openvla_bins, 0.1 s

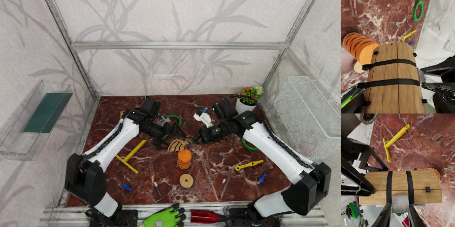R 103 120 743, -71 43 55, 65 11 75, 23. L 24 121 754, 78 47 42, 63 -59 -51, 93. Camera 885, 1 -63 -78

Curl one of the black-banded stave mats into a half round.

128 128 128 128 128 128 0 128 128 128 128 128 128 255
